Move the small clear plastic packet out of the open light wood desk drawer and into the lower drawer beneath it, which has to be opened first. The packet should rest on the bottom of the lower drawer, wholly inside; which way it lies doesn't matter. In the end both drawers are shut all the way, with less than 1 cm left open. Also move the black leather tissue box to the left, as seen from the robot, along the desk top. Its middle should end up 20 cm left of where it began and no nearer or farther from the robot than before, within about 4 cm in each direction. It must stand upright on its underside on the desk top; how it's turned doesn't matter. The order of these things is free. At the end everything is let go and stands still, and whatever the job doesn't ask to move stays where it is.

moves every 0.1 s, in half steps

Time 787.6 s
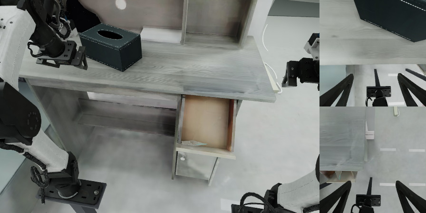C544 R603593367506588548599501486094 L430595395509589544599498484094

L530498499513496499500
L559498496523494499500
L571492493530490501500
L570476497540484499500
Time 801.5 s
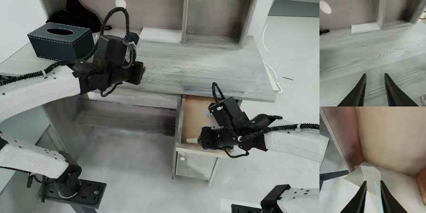C544 R539646358467581548594529516028 L484601402536543583591503459036

R531438476500496494500 L510476435498504496490
R540428471501494493500 L519478419498510496490
R534434478505494496500 L509478438500506496493
R546440475505490491500 L504488440499504498490
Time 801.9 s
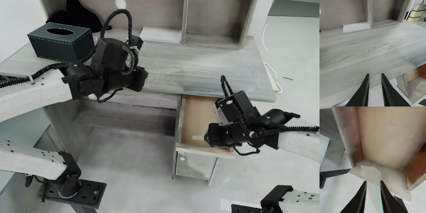C544 R543639355468581549595527517028 L489599391543544579587502451023

R557446470503486486500 L504500436496504502490
R568438466504482483500 L512506417494508502491
R550442469506482489500 L503506438
R554454467504480488500 L499508440496502502493
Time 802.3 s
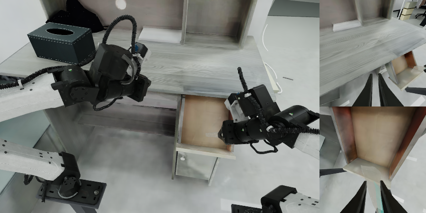C544 R554633354473582551596519519028 L493599379550546573582501443011

R560466467503478486500 L499512438497502503494
R573464468503476486500 L507512422495508504495
R550464469505476491500 L499508444
R546470470505472491500 L488504477498494501500
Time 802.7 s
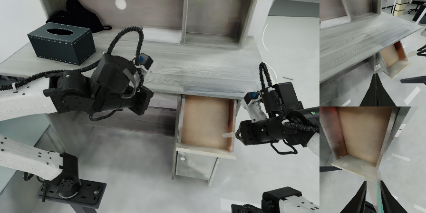C544 R566631352479583551597512521028 L496601367556550566576501435000

R549480472505470491500 L480498499501488497500
R562482477507472491500 L483494505503488497500
R539478478509472494500 L484492504503490497500
R520478481509466496500 L487494505504490498500
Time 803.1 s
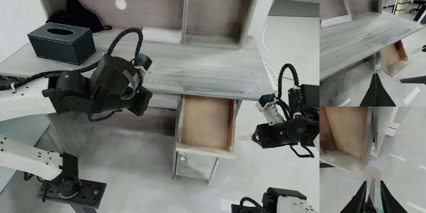C544 R579632350482584551597506524028 L495601367555550567577501437000

R511478485510468498500 L486494503504492498500
R516478487510474498500 L490496502502494499500
R511476489510476498500 L492496501
R503478490509476501500
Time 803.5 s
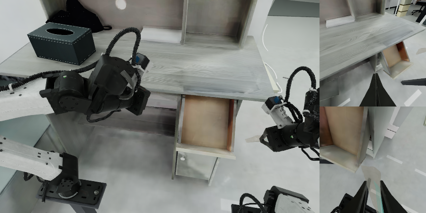C544 R585631349482583552595501530028 L494601368553549569579501439000

R497478493505480502500
R495478493505482502500
R496476495506484504500
R498476494506486504500
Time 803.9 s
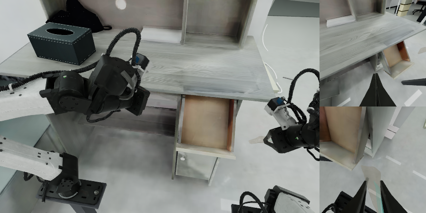C544 R588632349482584552594499534028 L494601368552549570579502439000

R498478494506488504500
R490476496507488506500
R484476498505488507500
R480476498505490507500
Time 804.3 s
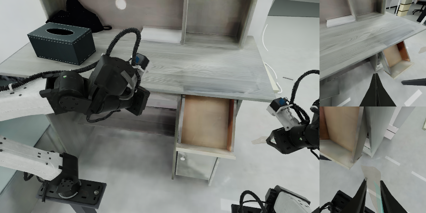C544 R589632348482584552593498536028 L494601368552549570579502439000

R480476498505492507500
R481476497505492507500
R481476497505494507500
R483480496503494507500
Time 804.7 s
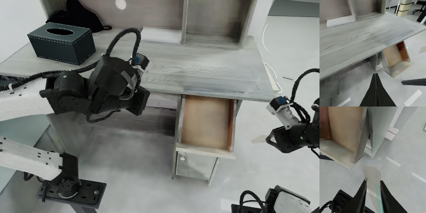C544 R588630349480583552593499538028 L494601368552549570579502439000

R488488496502496506500
R492494497
R497498497
hold
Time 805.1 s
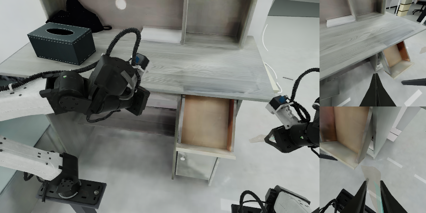C544 R587629348477582552592501539028 L494601368552549570579502439000

hold
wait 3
L517520484503498497500
L532542472507496495500
L541564464510494492500
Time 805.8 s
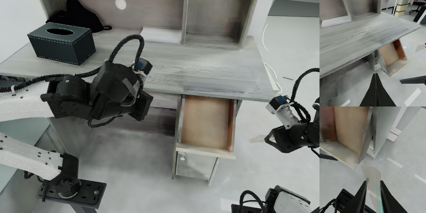C544 R587629348477582552592501539028 L497604363555549568577502436000

L528556484509488494500
L528548489511482489500
L533540486512480482500
L540556475513482484500
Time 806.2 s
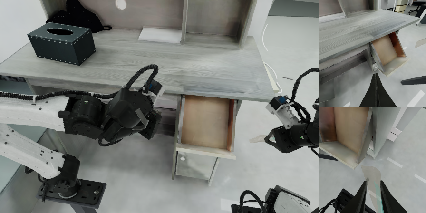C544 R587629348477582552592501539028 L503614357555546570577504436000

L527546487510482487500
L526542489510480483500
L528542484511480480500
L534558473512482482500
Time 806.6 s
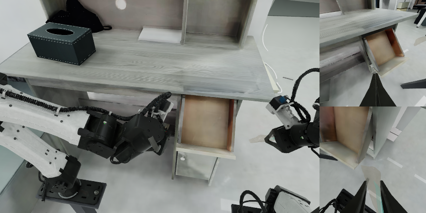C544 R587629348477582552592501539028 L509622352554541573579504439000

L524548484512484487500
L523542487510482483500
L524542484511482480500
L530558473513484484500
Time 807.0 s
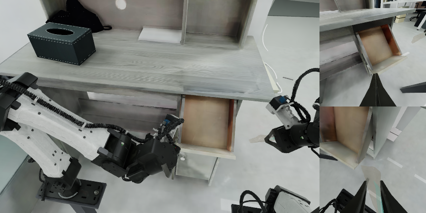C544 R587629348477582552592501539028 L516630346554536576581504441000

L518550482512486487500
L516550491511484485500
L518554497512482482500
L524570495514484486500
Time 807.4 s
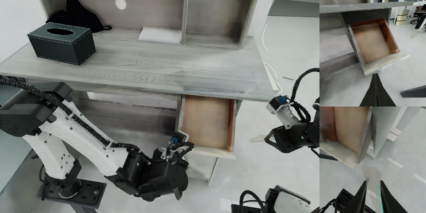C544 R587629348477582552592501539028 L521640342552532579582504444000

L523578504516484485500
L521570515514484481500
L518560523514486481500
L514558535515486483500
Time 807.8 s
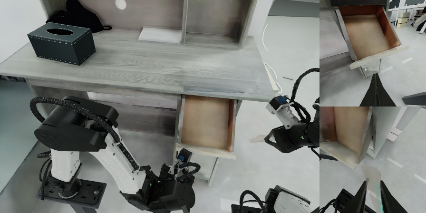C544 R587629348477582552592501539028 L527654341552526581584503446000

L511558543516486485500
L505554550514486488500
L506522562513486490500
L512486571512486487500
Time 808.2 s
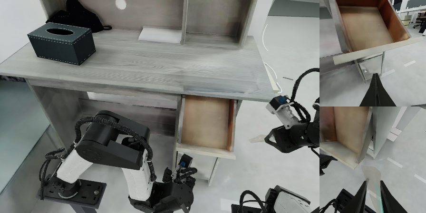C544 R587629348477582552592501539028 L529663348549520585586504449000

L514450572510486487500
L509440565510490492500
L505430554510490498500
L505410550509490496500
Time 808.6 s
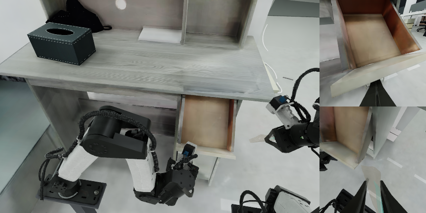C544 R587629348477582552592501539028 L531659355546517587587507452000

L506386567511482489500
L509362585511476478500
L507370581509474470500
L507366597512470465500
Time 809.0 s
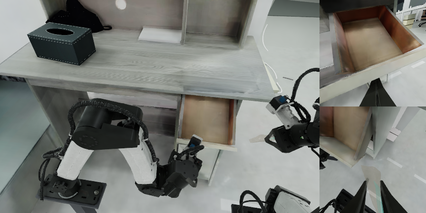C544 R587629348477582552592501539028 L533653358546517587587514452000

L503368609512466465500
L499384598511468468500
L496384607512466465500
L492390618515466468500
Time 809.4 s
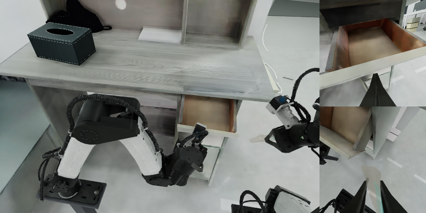C544 R587629348477582552592501539028 L536645366541513590590513458000

L491400622515466468500
L490412625514468471500
L489436610511474474500
L488456593509480479500
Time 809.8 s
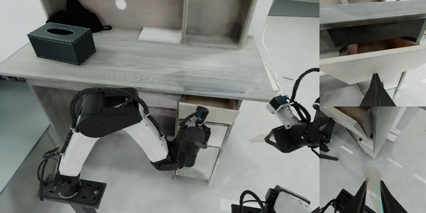C544 R587629348477582552592501539028 L538636380532506594594508467000

L490468582506486483500
L491476579505488487500
L490480565504490488500
L490484554504492490500
